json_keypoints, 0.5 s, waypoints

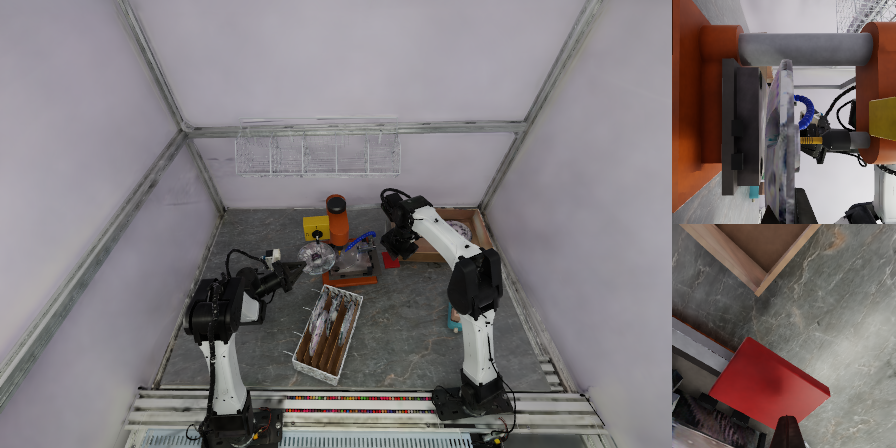R 407 -177 119, 6 4 -100, -82 -57 -7, 0. L 411 131 112, 44 -90 1, -1 1 100, 6. Camera -93 58 882, 66 -5 -75, -10 -99 -2
{"right": {"points": [400.8, -181.1, 238.3, 415.6, -171.1, 119.2, 399.3, -182.5, 117.9]}, "left": {"points": [357.7, 238.5, 110.7, 410.7, 131.1, 125.2, 411.1, 130.9, 99.4]}}

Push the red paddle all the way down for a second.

{"right": {"points": [401.1, -181.0, 238.3, 415.8, -171.0, 119.2, 399.5, -182.5, 117.9]}, "left": {"points": [371.7, 187.6, 105.4, 412.6, 74.8, 115.6, 412.6, 74.8, 95.6]}}
